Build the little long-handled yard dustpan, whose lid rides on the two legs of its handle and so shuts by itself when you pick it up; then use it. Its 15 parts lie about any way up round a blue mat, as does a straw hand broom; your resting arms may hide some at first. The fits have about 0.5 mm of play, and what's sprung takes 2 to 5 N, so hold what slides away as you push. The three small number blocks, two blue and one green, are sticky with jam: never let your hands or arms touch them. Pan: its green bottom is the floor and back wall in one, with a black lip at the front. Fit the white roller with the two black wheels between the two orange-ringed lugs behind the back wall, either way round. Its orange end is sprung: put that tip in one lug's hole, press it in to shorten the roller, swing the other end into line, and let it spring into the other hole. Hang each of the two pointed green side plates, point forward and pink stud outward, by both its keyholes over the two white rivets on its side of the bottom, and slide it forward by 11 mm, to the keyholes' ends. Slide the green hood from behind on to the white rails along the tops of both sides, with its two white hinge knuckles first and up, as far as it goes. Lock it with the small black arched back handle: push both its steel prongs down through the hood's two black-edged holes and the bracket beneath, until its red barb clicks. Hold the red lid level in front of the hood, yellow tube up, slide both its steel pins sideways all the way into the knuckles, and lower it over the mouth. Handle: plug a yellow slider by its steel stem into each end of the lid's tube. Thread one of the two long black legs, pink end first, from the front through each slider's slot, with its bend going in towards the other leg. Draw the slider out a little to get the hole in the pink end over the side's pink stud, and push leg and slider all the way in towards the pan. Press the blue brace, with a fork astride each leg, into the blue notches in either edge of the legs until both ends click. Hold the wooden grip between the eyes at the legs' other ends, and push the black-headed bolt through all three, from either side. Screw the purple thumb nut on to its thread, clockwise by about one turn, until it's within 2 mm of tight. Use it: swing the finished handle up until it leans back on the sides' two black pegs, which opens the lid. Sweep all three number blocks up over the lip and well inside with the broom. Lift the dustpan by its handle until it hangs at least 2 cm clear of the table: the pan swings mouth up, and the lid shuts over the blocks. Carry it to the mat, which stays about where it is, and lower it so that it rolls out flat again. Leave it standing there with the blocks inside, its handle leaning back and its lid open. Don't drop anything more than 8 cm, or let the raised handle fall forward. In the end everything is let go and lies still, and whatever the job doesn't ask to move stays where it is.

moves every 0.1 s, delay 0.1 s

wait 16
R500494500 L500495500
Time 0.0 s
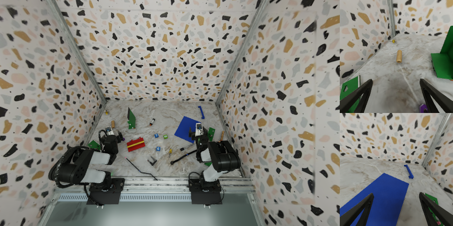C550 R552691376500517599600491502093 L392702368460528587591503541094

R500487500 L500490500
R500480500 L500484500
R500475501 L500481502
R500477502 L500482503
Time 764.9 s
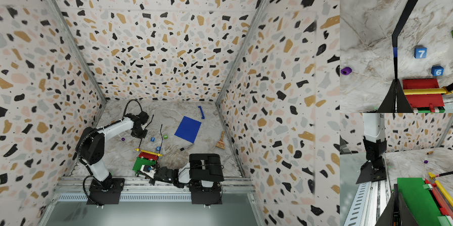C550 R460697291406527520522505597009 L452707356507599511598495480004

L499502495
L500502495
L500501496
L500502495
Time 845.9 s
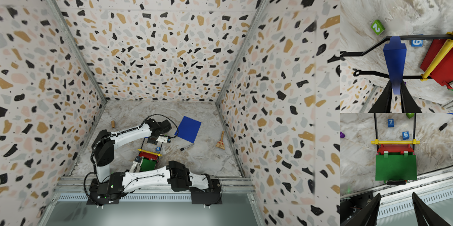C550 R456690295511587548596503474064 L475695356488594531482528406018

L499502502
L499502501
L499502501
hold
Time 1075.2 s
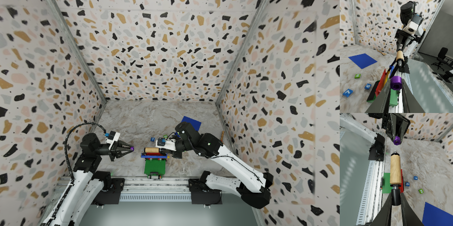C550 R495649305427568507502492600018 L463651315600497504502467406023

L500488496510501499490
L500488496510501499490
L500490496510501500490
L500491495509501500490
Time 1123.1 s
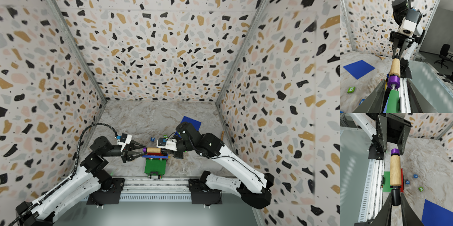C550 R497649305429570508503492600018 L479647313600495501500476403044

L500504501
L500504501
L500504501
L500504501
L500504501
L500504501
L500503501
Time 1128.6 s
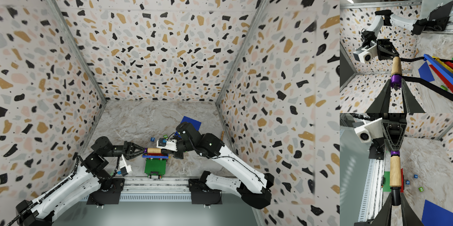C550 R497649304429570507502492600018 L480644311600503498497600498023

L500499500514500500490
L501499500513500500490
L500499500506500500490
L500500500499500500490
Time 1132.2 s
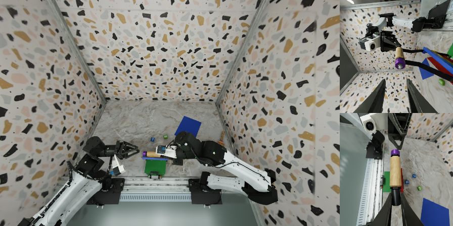C550 R496651299429569516506484598018 L471642312600502500498600500043

R501503490504499500490 L500504497
R501503490504499500490 L500503497
R501502490504499500490 L500504497
R501501492 L499503498
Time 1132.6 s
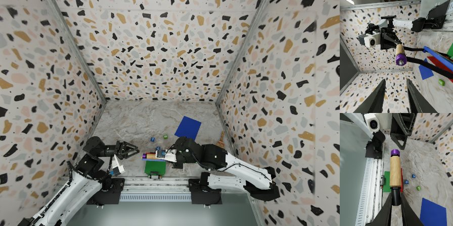C550 R496652297429568519506479598018 L471643311600502500498600500043

R501501495 L500503498
R501500496 L500503498
R501500497 L499503499
R501500496 L499503499
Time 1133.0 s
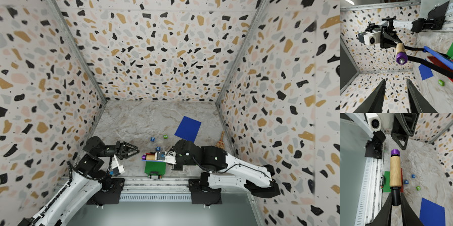C550 R496652296429568520506478597018 L471643311600502499498600500043

R501500496 L500503499
R501500496 L500503499
R501500496 L500503499
R501500496 L500503499
R501501497 L500503499
R501501498 L500503499
R500501498 L499502499
R500500497 L499502499
R500499497
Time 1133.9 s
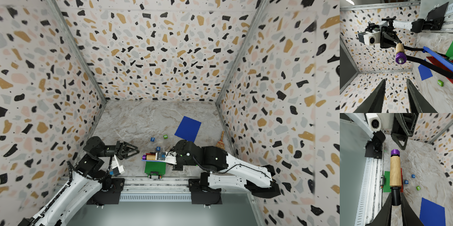C550 R496652296429568520506478597018 L471643311600502499498600499043

R501499498
R501499498
R500500499500499500529
R499500500500500500529
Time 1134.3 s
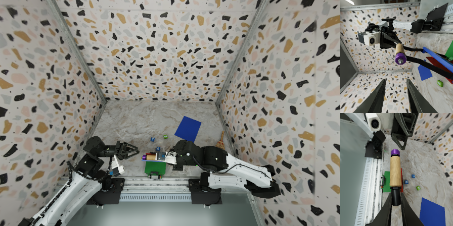C550 R497652296429568520506478597020 L471643311600502498498600499043

R498499500500500501523
R491486498500498506500
R487480497501496509500
R486477496501495511500
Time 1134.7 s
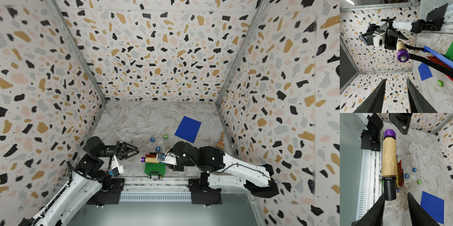C550 R499658297437575522508478597045 L471643311600502498498600499043

R485476495501495512500
R485476495501495512500
R485476495501495512500
R485476496501495512500
R485476496501495512500
R485476495501495512500
R485476495501495512500
R485476495501495512500
R485476495501495512500
R500500500500500500500
hold
R498497499
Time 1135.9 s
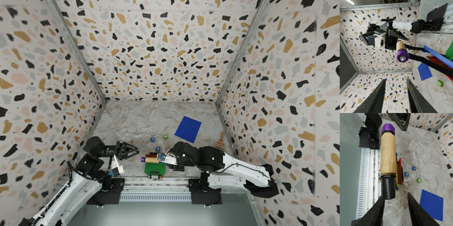C550 R501661297441577524509477597045 L471643311600502498498600499043

R490487498500497506500
R486482497500496509500
R488486497500497508500
R494493498500498504500
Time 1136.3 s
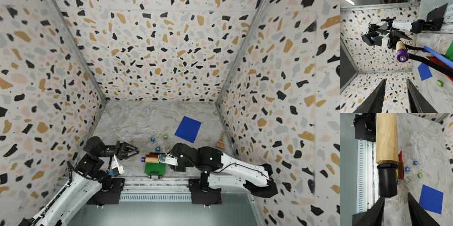C550 R504664297447581524509477597045 L471643311600502498498600499043

R497497499500499502500
R495494499500498504500
R490489498500497506500
R486485497500497509500
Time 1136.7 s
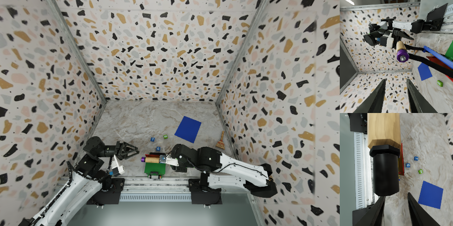C550 R507667298453584525510477597045 L471643311600502498498600499043

R485483497500496510500
R484483497500496510500
R484483497500496510500
R484483497500496510500
R483483497500496510500
R483482496500496510500
R483482496500496510500
R483482497500496510500
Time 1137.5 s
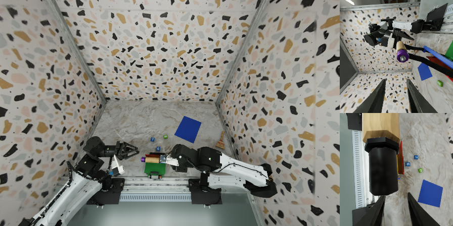C550 R507668298454585526511476597045 L471643311600502498498600499043

R483482497500496511500
R483482497500496511500
R483482496500495511500
R500500500500500500500
hold
R498498499
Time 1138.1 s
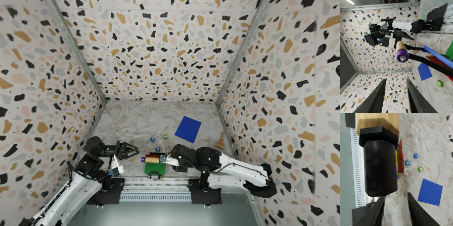C550 R509669299457586527511476596045 L471643311600502498498600499043

R490490498500498506500
R490490498500497506500
R493482498500497506500
R496474499500497506500
R505466500500497506500
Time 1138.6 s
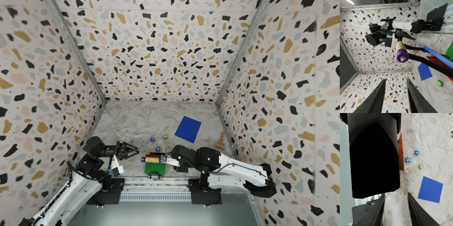C550 R510670299459587527512476596045 L471643311600502498498600499043

R511459502500496507500
R511461503500495509500
R508467500499492509500
R503473498499490509500
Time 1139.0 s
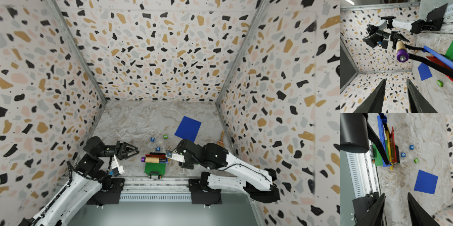C550 R518664302464588530517475595045 L471643311600502498498600499043

R496476496499489509500
R492476496500489511500
R490476497501490512500
R489476498502490512500
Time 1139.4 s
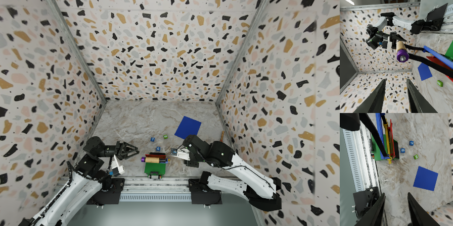C550 R523662303466590527516477596045 L471643311600502498498600499043

R489475499502490513500
R488475500503491513500
R488475500503491513500
R485476498503490513500
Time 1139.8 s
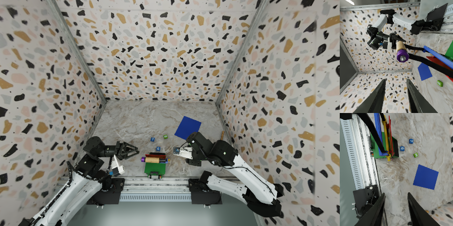C550 R526662304466590526516478596045 L471643311600502498498600499043

R483476498503491513500
R481477497504491513500
R480477498504492513500
R481477498504492513500
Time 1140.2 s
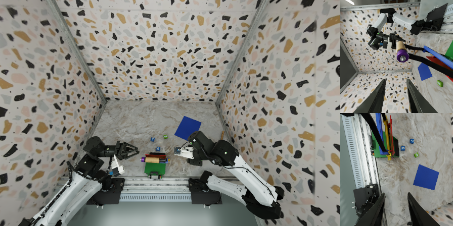C550 R527662303465590525515479597045 L471643311600502498497600499043

R481477499504493513500
R481477499504493513500
R481477499504493513500
R481477499504493513500
R481477499504493513500
R482479500504493512500
R483482500503494510500
R483482501503494510500
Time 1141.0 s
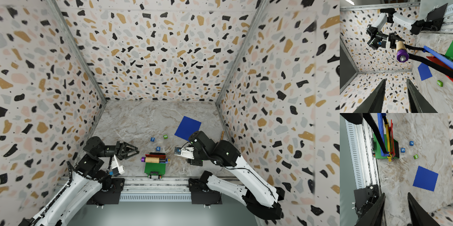C550 R527660303463589525514479597045 L471643311600502498497600499043

R484483501503495510500
R484484501503495510500
R484484501503495510500
R484484501503495510500
R484484501503495510500
R484484501503495510500
R484484501503495509500
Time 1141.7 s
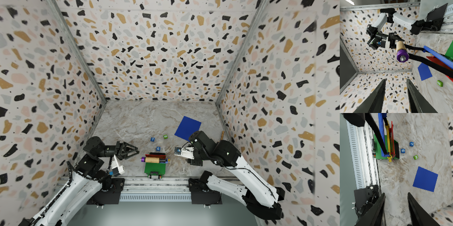C550 R526660303461589525513479597045 L471643311600502498497600499043

R486485501503495508500
R488487501503496508500
R488488502503497507500
R488489502503497507500
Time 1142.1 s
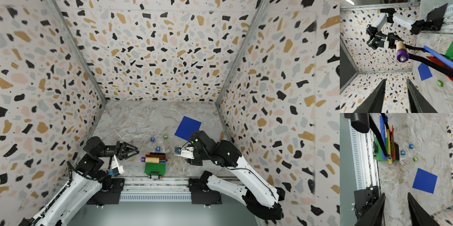C550 R525659303460588525512478597045 L471643311600502498497600499043

R489489502503497507500
R489489502502497507500
R489489502502497506500
R489489501502497506500
R489489501503497506500
R490490502503497506500
R490490502502497506500
R490490502502497506500
R490490502502497506500
R489490501502497506500
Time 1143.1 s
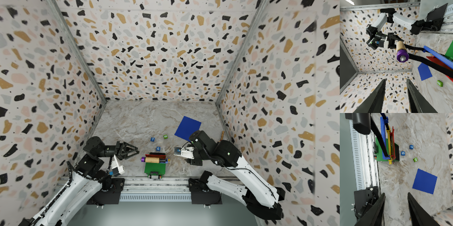C550 R525659303459588525512478597045 L471643311600502498497600499043

R494496507501501503500
R499503512499504499500
R503510516498507495500
R505515517497508492500
R509519516496508490500
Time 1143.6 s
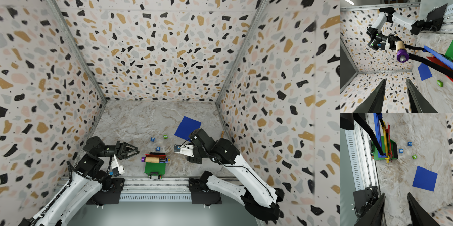C550 R526660306463589525517479596045 L471643311600502498497600499043

R513520515495509490500
R515520514495509489500
R515520513494509489500
R516519511494508489500
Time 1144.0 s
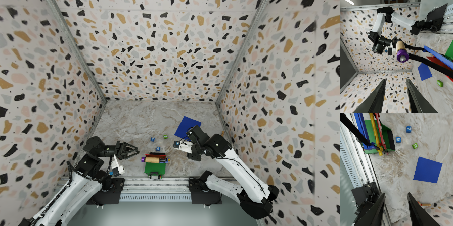C550 R529665310475594524525482595045 L471643311600502498497600499043

R518519509493508489500
R519519507493508489500
R519519506493508489500
R513513504495505492500
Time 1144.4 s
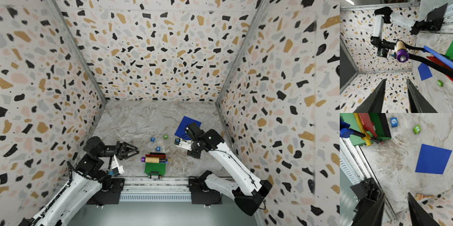C550 R534671314489598518533486593045 L471643311600502498497600499043

R513512502495504492500
R513510501495504493500
R514511500494505493500
R510509499495503495500
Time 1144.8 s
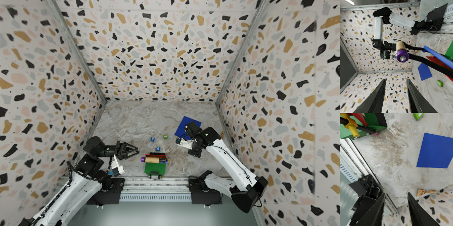C550 R539675315499599513538488592045 L471643311600502498497600499043

R508508498495502495500
R508507498496502496500
R509508499495503495500
R510509499495503495500
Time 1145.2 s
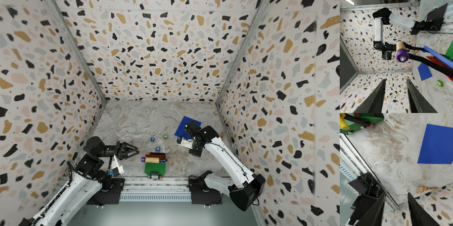C550 R541676316504599510541490591045 L471643311600502498497600499043

R510509498495503495500
R508508498495502496500
R505505498497501497500
R503504498497500498500
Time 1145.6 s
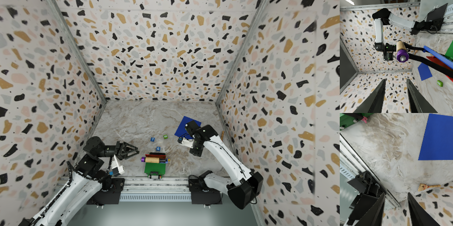C550 R543678317508599507544491589045 L471643311600502498497600499043

R502503497
R501503497
R501503497
R501503497
R501503497
R501503497
R501502497
R501502498
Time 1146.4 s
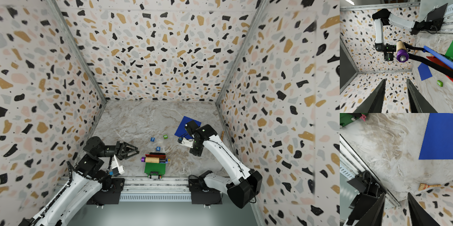C550 R543679317509599506544491589045 L471643311600502498497600499043

hold
hold
hold
R500500500
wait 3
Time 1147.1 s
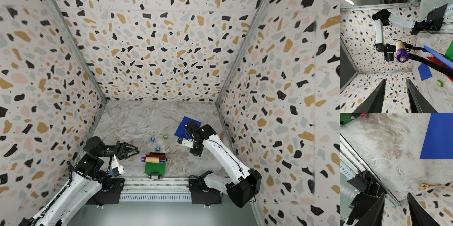C550 R543679316510599504544492589045 L471643311600502498497600499043

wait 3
R501504512503507502500 L497500500
R502508524505515504500 L493500500
R505513535507520505500 L490500499
R505515541509523506500 L489500496
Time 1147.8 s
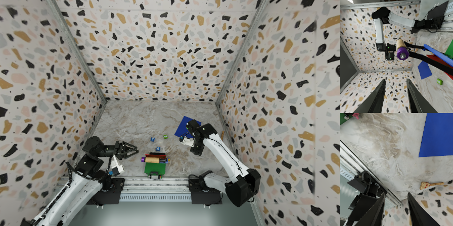C550 R545680319510599504551492586045 L470643312600502501498600499043

R506515542510523507500 L492501499495500500500
R507514543511523508500 L496501504490498501500
R510514543512523508500 L497501510486496501500
R512514543512523508500 L497500515482493501500
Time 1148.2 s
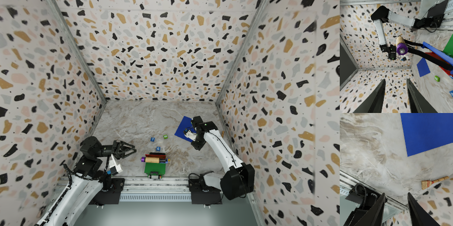C550 R549686331508599508571489570045 L467644313600503503497600496043

R515514543512524508500 L495497521480489500500
R517513543513524508500 L495496523479487500500
R521513542513524508500 L493496526477485500500
R524512541514523507500 L492497527476485499500
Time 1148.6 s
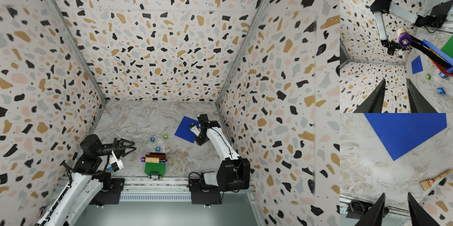C550 R554690341506599513585488552045 L466645318599505510497598481043

R527511540514523507500 L490499528476484499500
R529511539515522506500 L490500527476484499500
R519506531513516505500 L493498519482488499500
R520506529513516504500 L492498518483488499500
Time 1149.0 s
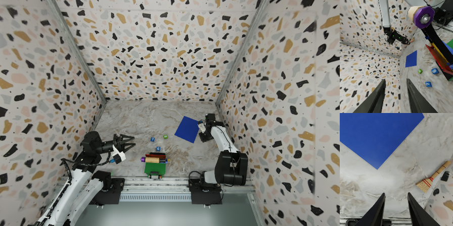C550 R565696351506598520596488526045 L463647328596510525502590457043

R525506529513517504500 L490499519482487498500
R520505525511514504500 L491497516486489498500
R527506525512516504500 L491497517485488498500
R529506525513517504500 L490498517484487498500
